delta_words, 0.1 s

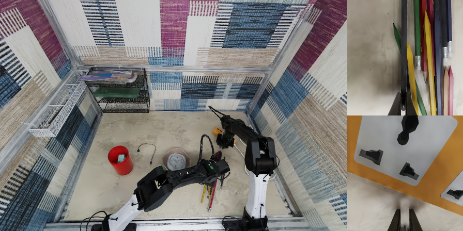R 335 859 509, 1 100 2, 93 0 -36, 12. L 194 846 305, 13 95 27, 88 1 -47, 5. Camera 872, 2 74 67, 100 -2 0

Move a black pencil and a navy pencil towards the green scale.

R close 1 L left 20 up 62 near 8 tipaway 2 ccw 1 close 5
